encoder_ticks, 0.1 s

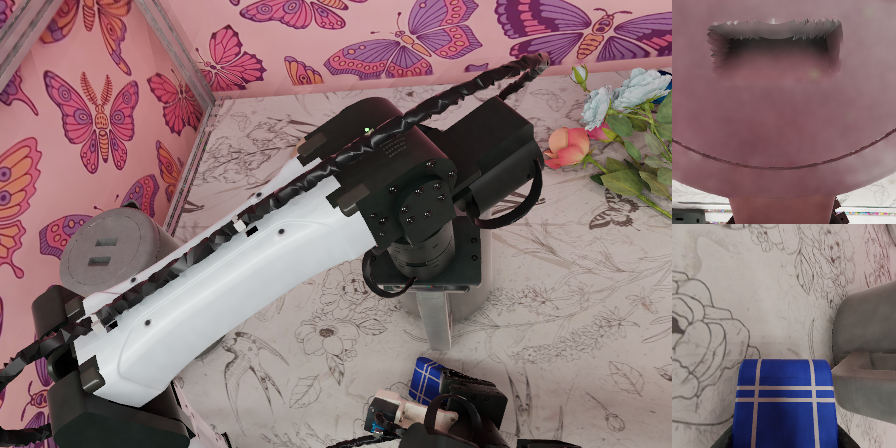R joints 82 96 44 -3 36 -14, 150 45 46, 64 38 -67, 77 -24 60, 51. L joints -52 102 106 -88 -9 -53, 232 52 215, 19 0 -98, 3 -100 1, 34. Camera -2 4 700, 50 27 -82, 14 -96 -23
2980,3141,2546,2019,2455,1887,51,1455,3205,3255,1051,1942,1444,34

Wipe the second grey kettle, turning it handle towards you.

2995,3143,2547,2014,2457,1900,10,1455,3205,3255,1050,1942,1445,0
